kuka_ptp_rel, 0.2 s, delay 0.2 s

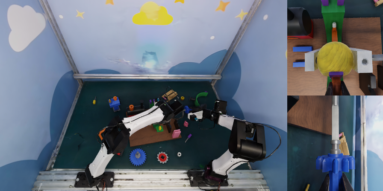R joints -15 95 45 1 -50 -111, 390 -277 105, 62 63 -47, 54 9 83, 18. L joints -56 124 111 -67 -25 -64, 311 -45 123, 46 9 -88, 17 -99 -1, 12. Camera -132 60 879, 64 -2 -77, -1 -100 2

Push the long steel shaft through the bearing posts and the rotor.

R: PTP_REL {A1 0.54, A2 -0.38, A3 -0.65, A4 0.83, A5 0.42, A6 0.67}
R: GRIP(4.0)
L: PTP_REL {A1 -0.06, A2 0.11, A3 0.06, A4 -0.02, A5 -0.02, A6 -0.08}
L: GRIP(0.0)
